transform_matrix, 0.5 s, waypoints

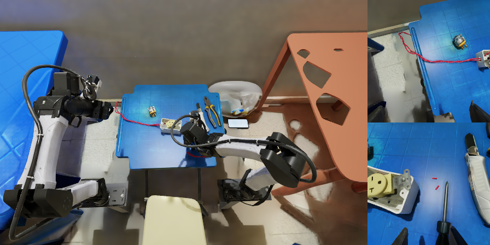R 264 -79 72, 70 18 -69, 13 -98 -13, 41. L 289 278 250, 53 -18 -83, -27 -96 4, 88. Camera -159 -20 910, 49 -3 -87, -4 -100 1
right matrix: 0.704 0.130 0.698 0.264 0.002 -0.983 0.182 -0.079 0.710 -0.126 -0.692 0.072; gripper: 0.041
left matrix: 0.800 -0.273 0.535 0.289 -0.206 -0.961 -0.183 0.278 0.564 0.037 -0.825 0.250; gripper: 0.088

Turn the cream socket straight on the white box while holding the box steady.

right matrix: 0.621 0.431 0.655 0.273 0.218 -0.897 0.384 -0.074 0.753 -0.096 -0.651 0.076; gripper: 0.042
left matrix: 0.665 -0.494 0.560 0.295 -0.330 -0.867 -0.373 0.216 0.670 0.063 -0.740 0.224; gripper: 0.081
